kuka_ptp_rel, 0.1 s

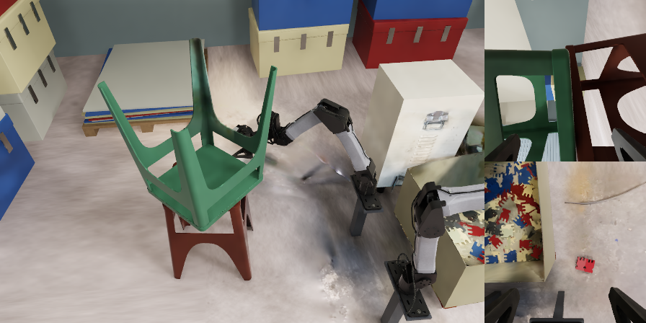R joints -13 77 100 -85 -6 -11, 275 -265 594, 46 1 -89, -2 -100 -2, 92. L joints 152 122 75 44 -53 88, -547 363 477, -91 -41 -2, 3 -2 -100, 92. Camera -546 -797 1469, 2 73 -68, 100 -7 -4

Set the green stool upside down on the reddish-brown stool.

L: GRIP(91.9)
